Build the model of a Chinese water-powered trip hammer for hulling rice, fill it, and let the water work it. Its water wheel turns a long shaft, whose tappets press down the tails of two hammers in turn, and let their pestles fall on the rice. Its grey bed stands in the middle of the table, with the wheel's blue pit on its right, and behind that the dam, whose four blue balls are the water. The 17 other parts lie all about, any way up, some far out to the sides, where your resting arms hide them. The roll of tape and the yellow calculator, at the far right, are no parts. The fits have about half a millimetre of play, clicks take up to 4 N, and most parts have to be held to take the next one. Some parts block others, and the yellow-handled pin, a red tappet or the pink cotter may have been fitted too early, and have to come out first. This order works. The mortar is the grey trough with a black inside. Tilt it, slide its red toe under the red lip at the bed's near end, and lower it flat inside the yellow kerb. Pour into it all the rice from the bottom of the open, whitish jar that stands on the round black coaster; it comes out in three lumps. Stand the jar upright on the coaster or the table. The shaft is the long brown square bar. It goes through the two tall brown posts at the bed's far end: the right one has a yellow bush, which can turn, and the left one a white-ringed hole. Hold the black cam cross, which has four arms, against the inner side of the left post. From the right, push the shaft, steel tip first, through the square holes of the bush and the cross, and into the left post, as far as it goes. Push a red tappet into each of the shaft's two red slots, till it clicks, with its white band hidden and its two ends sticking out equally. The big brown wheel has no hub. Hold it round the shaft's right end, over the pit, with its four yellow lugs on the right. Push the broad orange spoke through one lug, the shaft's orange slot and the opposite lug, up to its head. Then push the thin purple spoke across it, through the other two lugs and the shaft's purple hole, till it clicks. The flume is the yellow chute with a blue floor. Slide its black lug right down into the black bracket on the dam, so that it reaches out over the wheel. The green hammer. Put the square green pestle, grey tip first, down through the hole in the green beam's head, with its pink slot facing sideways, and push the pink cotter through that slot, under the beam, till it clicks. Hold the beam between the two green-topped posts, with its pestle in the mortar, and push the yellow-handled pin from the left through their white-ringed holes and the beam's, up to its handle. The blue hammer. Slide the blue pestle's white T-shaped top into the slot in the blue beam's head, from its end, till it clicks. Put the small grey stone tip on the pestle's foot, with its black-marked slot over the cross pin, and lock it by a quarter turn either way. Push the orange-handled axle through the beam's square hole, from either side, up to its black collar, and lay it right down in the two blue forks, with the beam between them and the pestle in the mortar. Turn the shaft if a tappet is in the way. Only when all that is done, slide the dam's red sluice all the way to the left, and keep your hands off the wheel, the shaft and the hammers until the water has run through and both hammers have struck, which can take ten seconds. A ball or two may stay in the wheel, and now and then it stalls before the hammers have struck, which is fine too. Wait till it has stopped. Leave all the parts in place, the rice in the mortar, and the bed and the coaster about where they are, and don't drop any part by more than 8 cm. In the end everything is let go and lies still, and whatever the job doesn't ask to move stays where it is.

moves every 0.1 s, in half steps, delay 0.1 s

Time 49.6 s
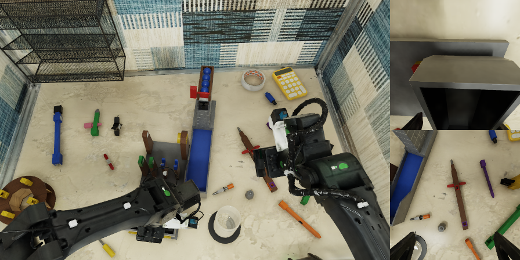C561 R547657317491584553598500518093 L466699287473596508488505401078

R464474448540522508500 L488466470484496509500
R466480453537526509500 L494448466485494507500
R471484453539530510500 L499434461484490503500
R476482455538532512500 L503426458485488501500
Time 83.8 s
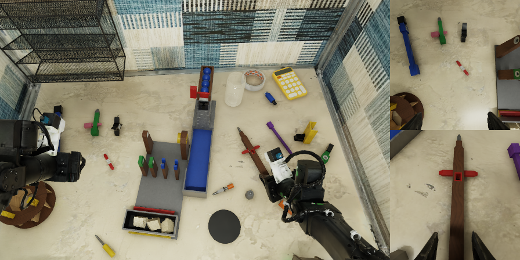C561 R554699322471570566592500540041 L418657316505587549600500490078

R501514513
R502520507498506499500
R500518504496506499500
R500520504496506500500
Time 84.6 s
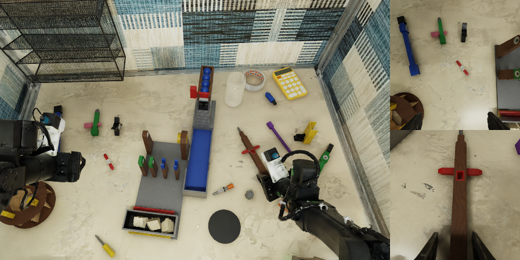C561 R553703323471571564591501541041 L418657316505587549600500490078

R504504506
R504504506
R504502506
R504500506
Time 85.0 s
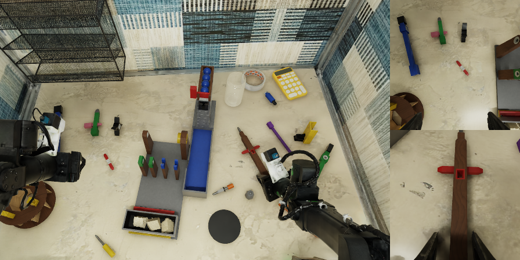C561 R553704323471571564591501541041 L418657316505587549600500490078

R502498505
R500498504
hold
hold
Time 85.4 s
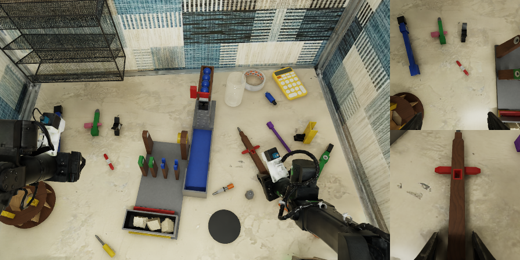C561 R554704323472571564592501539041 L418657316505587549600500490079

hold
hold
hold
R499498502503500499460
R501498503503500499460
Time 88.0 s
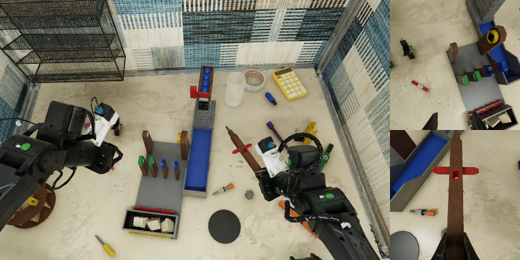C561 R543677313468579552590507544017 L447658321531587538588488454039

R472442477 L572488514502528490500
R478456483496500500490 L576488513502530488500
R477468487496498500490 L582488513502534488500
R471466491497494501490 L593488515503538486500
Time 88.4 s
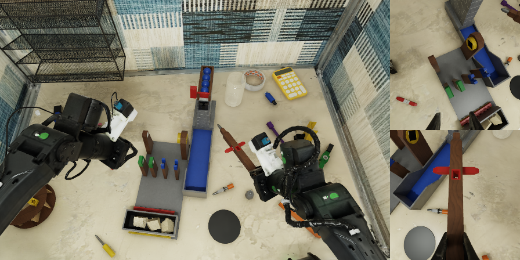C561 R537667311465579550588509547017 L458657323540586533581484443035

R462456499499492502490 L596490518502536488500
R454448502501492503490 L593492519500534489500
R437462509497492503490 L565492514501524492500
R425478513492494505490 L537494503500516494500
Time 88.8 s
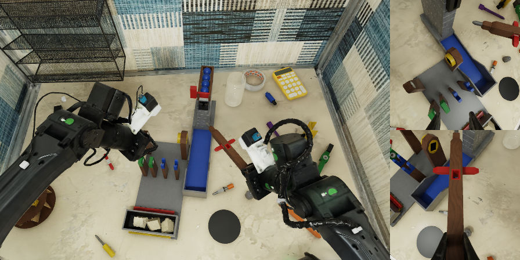C561 R529659310461578548584510553017 L472657327549583526570481431035

R420496515487498506490 L514496492500508496500
R441502515490502505490 L509496493499506497500
R440500518494500504490 L508496495499506497500
R438496524496498505490 L508496495499506497500
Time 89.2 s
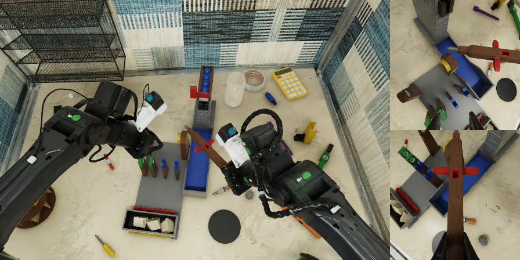C561 R517659311458581540581515556017 L474657328550583524567480429035

R428496527499494504490 L508496495
R435498525499494504490 L506498496
R456496520 L505500498
R465494519502498505490
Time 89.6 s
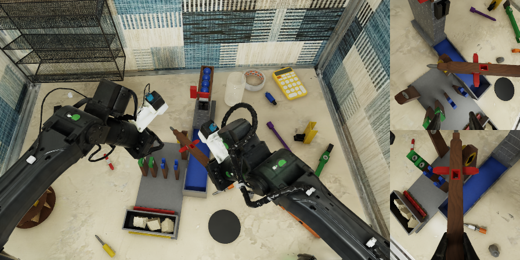C561 R508661313456583534579517559017 L474656327552582523566479427035

R468494518503498503490
R466494517503496503490
R467496515
R471496515501498503490
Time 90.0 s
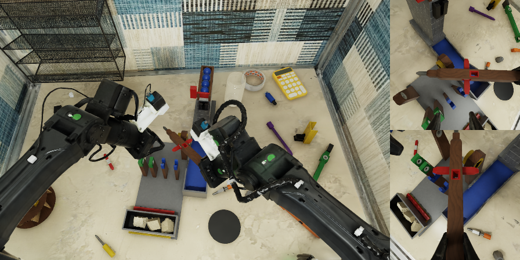C561 R503661314456583533578518560017 L475656327552582523565479427035

R474494514
R474494514501498503490
R476498513
R481498510
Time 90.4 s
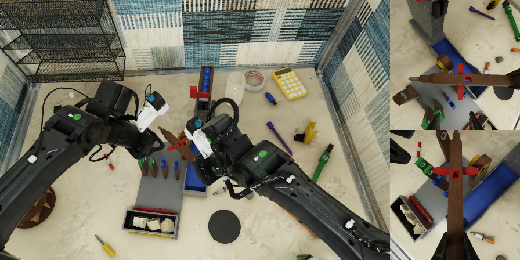C561 R500661315455584531577519561017 L475656327552582523565479427035

R486498508
R490496509
R492494510
R492494510
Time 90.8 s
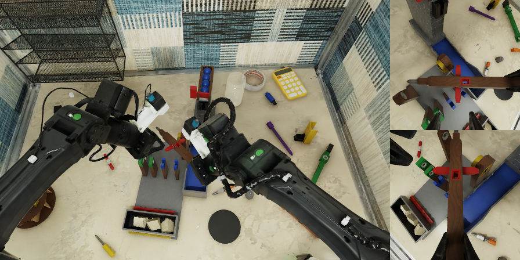C561 R499661315455584531577519561017 L475656327552582523565479427035

R493496508
R495498507
R497500503
hold
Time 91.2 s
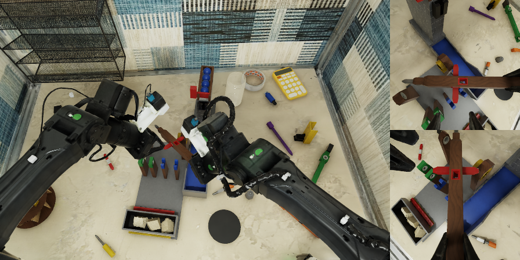C561 R498661316454583532577519561017 L475656327552582523565479427035

hold
hold
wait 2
L510512508503500497500
L519520513505500493500
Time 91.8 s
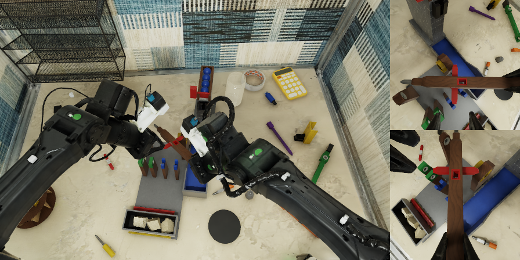C561 R498661316454583532577519561017 L475656327552582523565479427035

L519524513505500493500
L518534509
L515532506
L516530504
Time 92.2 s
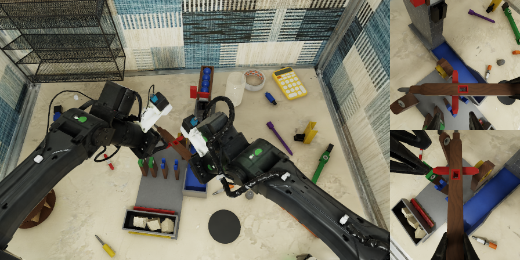C561 R498661316454583532577519561017 L477658329554581525564480426035

L510526502
L508526501496498499500
L506526500
L507530498494498500500
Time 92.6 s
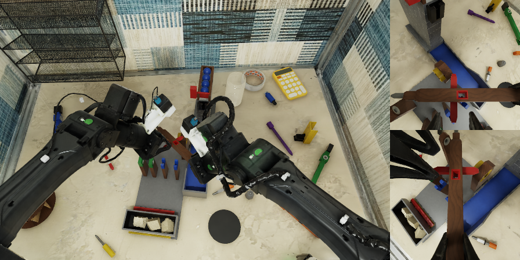C561 R498661316454583532577519561017 L479660329554580525564480425035

L506532496493498502500
L504526495493498502500
L501522496
L499516497
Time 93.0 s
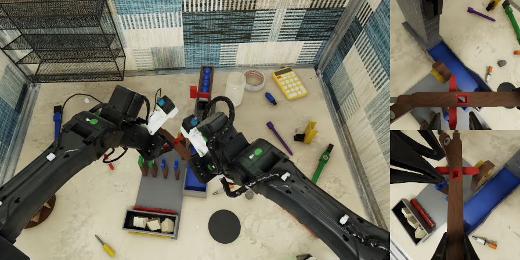C561 R498661316454583532577519561017 L480663329554581523563479426035

L497514497
L497514497
L497514497
L497512497
L498508499
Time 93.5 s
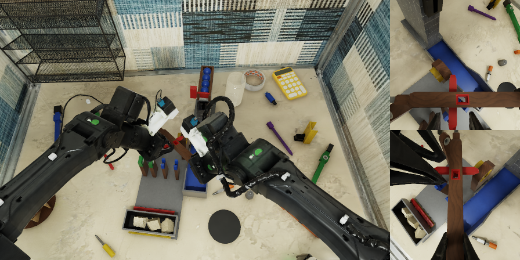C561 R498661316454583532577519561017 L480664329554581522564478426035

hold
hold
L500500500501500498466
L498502499500500500466
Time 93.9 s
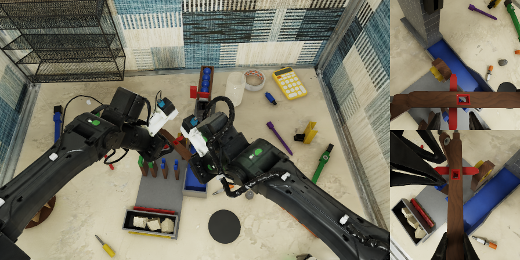C561 R498661316454583532577519561017 L480664329554581522564478427024

L498500499500500500488
L499498497500500500492
L499498497500500500492
L499498497500500500492
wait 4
L488496491
L480494486
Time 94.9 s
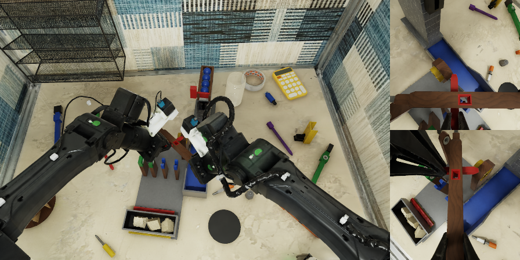C561 R498661316454583532577519561017 L480665329554581523564478427009

L472492479
R500498504 L467490473
R502498507 L465488472
R507498511 L464486472
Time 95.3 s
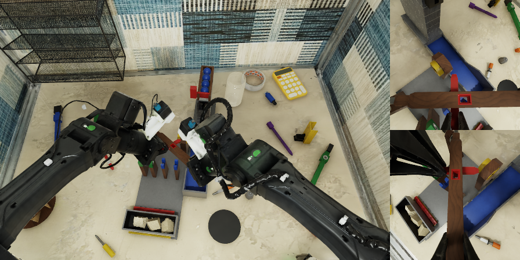C561 R496661314452583529575521563017 L478665327554581523565478427009

R512500513 L471490474
R517504513502506494490 L470492472497504503492
R519504513502508494490 L471492470497506503492
R519504513500508494490 L468490467497506503492
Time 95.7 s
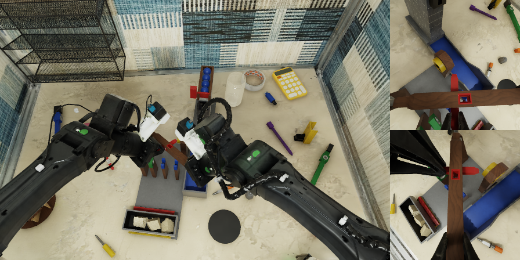C561 R495660314450581528572522566017 L476664326555580525565478427009

R520506514500510494490 L469492469496506505492
R525508513500512494490 L469492467494506504492
R527508514499512491490 L468494465494506504492
R527510514499512491490 L463494461494506504492
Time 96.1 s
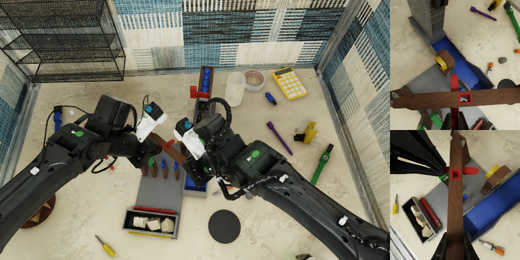C561 R494660313448581528571523567017 L474663325555579527566479428009

R529510515499512491490 L463494461494506504492
R532512516500514489490 L467496462493508506492
R537514516499516487490 L473500464492508505492
R539514516499516487490 L475502465491510507492
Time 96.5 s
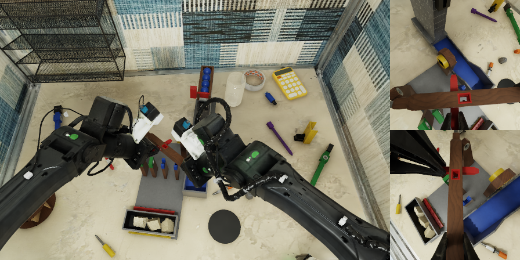C561 R492659313446579528570524568017 L473662325555579528566479428009

R539516516499516487490 L475502465491510507492
R539516516499516487490 L475502465491510507492
R539516516499516487490 L475502465491508507492
R539516516499516487490 L475502465491508507492
R539516516499516487490 L475502465491508507492
R544518520500522483490 L479508469488508508492
R550520525499528478490 L485514471485508512492
R553520528500532477490 L490516475482506513492
R555520531501534475490 L493520478480506514492
R557522532502534473490 L492520480480504514492
R551520530501532475490 L494520483482504513492
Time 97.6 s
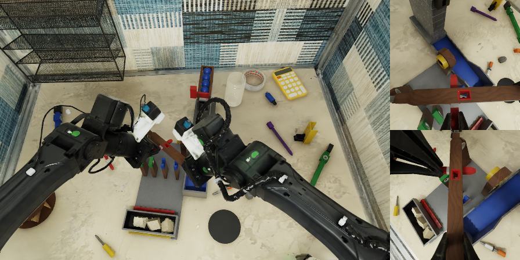C561 R494660314450581531574521564017 L473662325554580525566478428009

R533508521502522484490 L498516493488502510492
R515500510500512489490 L505512504493502508492
R501496498498504495490 L508502512498502506492
R495496492 L507494511
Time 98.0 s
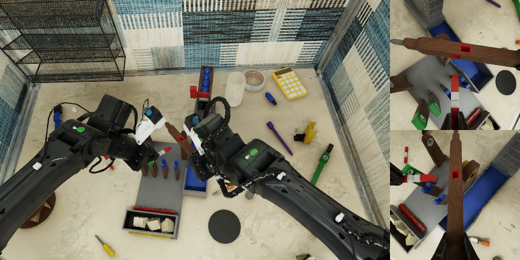C561 R500662319463584539583512554017 L472666322550584518567475430009

R493498489 L505492510
R494498487494496500490 L503492510
R493498489496496500490 L505492510
R493500489 L505492510
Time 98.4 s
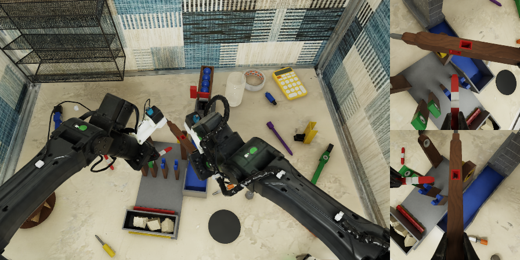C561 R501662320465585539584511553017 L472666323550585517567475430009

R495502492 L504492508
R494500493 L500498504
R495498496
R496498499
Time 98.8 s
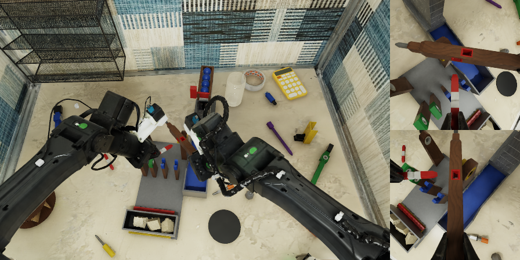C561 R501662319464585538584511553017 L473665324550585518567476430009

hold
hold
hold
hold
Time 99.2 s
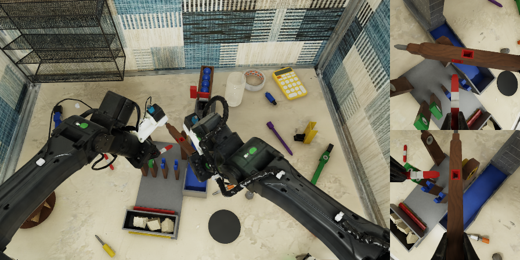C561 R500662318464585537584512554017 L473665324549585518567476430009

hold
L472500511508488501492
L443502522515476501492
L444502520515476499492
L427498518517470500492
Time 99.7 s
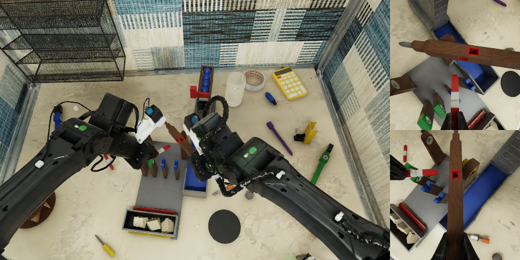C561 R500662318464585537584512554017 L470667324547585521569479431009

L422494520520466499492
L418498514518466498492
L412500514520464499492
L411500516522464499492
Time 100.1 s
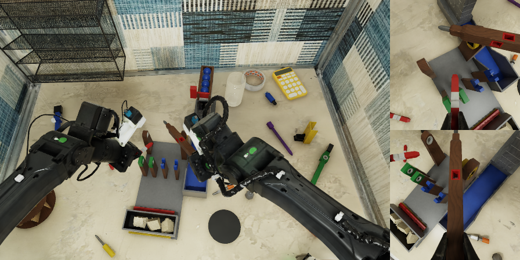C561 R500662318464585537584512554017 L458668326542584533579484440009

L418500514520466499492
L417502518522464499492
L414506519522462498492
L420510515522464499492
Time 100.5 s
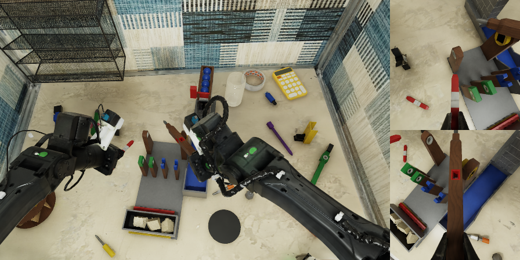C561 R500662318464585537584512554017 L445670327535582546587490452009

L420518515524462498492
L422524514526462499492
L425524513524464498492
L424526515526464499492
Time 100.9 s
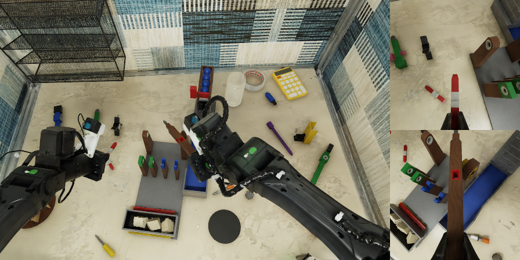C561 R500662318464585537584512554017 L433676326525579556594494466009

L424526516528464500492
L425528513528464500492
L424530508528464500492
L424528508528464500492
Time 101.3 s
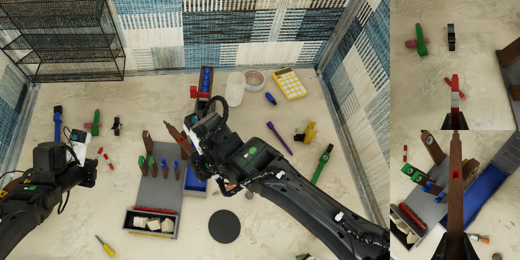C561 R500662318464585537584512554017 L422685325515576564598497481009

L425530506528464500492
L434532501521468501492
L446532497515474499492
L458532493509478499492
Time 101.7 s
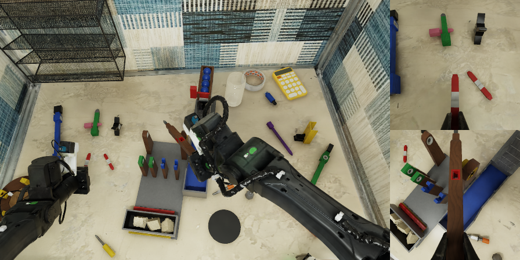C561 R500662318464585538584512554017 L413693324504572570600500495009

L465528491505482498492
L475516493505486498492
L482506498507488498492
L488500498507492498492
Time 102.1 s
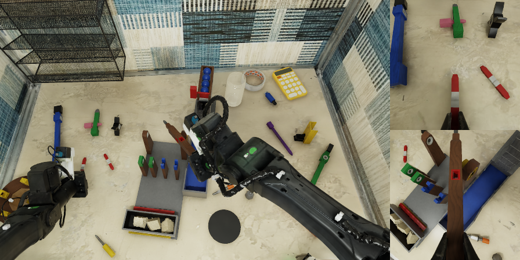C561 R500662318464585538584512554017 L409697322500572570600500500009

L489508502509492499492
L489516507511492498492
L489522502507492498492
L490518498507492498492
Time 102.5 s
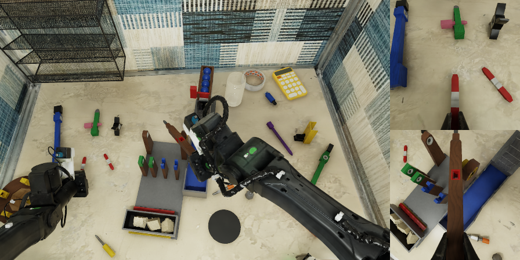C561 R500662318464585538584512554017 L409699323499571571600500501009

L490510498507492498492
L491512497505492498492
L492516493501494498492
L491516490501494498492
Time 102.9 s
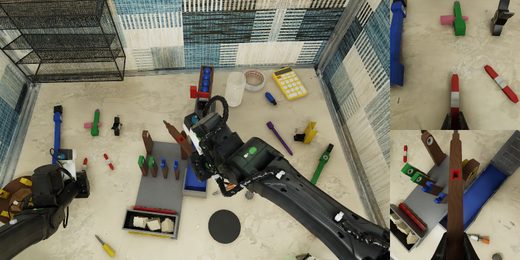C561 R500662318464585538584512554017 L409701323499571571600500501009

L491512490503494499492
L493508491503494497492
L492506493503494497492
L491502495503494497492
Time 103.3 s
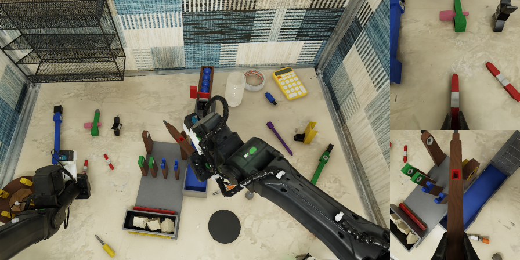C561 R500662318464585538584512554017 L409703323499571570600500501009

L492504493503494497492
L492504493503494497492
L494502493503494499492
L496498499
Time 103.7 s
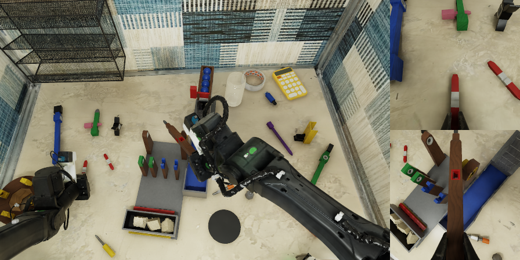C561 R500662318464585538584512554017 L408703322498571571600500503009

L497496503
L497496501
hold
hold
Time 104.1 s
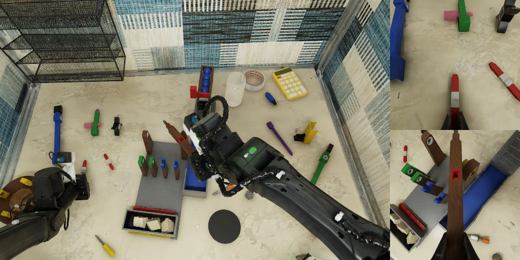C561 R500662318464585538584512554017 L408703322498570571600499504009

L499502502
L500504504502500501492
L501508503
L501516498
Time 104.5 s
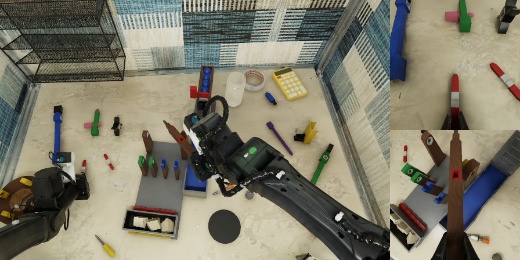C561 R500662318464585538584512554017 L407703323497569572600499505009

L501518496496502499492
L503512499
L502506501
L502506501
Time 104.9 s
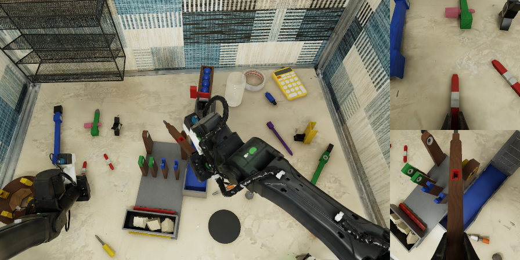C561 R500662318464585538584512554017 L407705322497570572600499505009

L502506501
L502506501
L502506501
L502506501
L503506499
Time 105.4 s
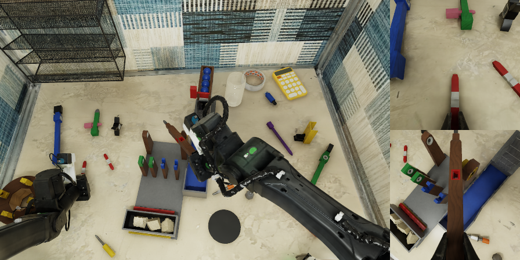C561 R500662318464585538584512554017 L407705322497569572600499505009

L501506498
L501506496
L501506496
L501504496
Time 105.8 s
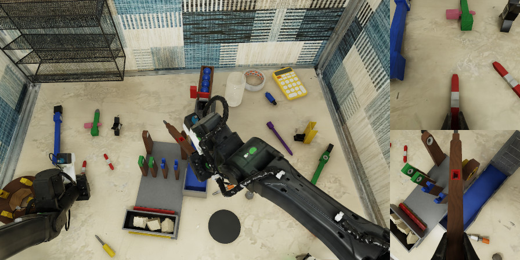C561 R500662318464585538584512554017 L407705323497569572600499505009

L501504496
L501504496
L502504494
L501504496
